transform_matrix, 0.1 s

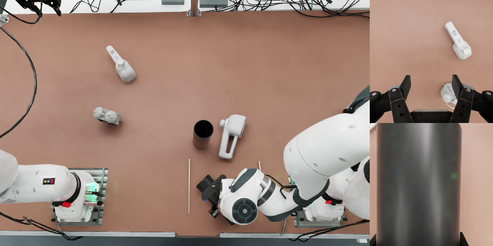R -59 -99 32, 7 5 -100, 67 -74 1, 80. L 607 543 401, 0 -3 -100, 1 -100 3, 69. Camera -41 36 1041, 32 1 -95, -1 -100 -2
right matrix: 0.735 0.675 0.071 -0.059 0.672 -0.738 0.053 -0.099 0.088 0.008 -0.996 0.032; gripper: 0.080
left matrix: 1.000 0.012 -0.002 0.607 0.012 -1.000 -0.027 0.543 -0.003 0.027 -1.000 0.401; gripper: 0.069

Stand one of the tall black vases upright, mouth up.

right matrix: 0.736 0.674 0.069 -0.058 0.672 -0.739 0.051 -0.099 0.086 0.009 -0.996 0.062; gripper: 0.040
left matrix: 0.985 -0.171 0.001 0.558 -0.171 -0.985 -0.026 0.518 0.005 0.025 -1.000 0.386; gripper: 0.029
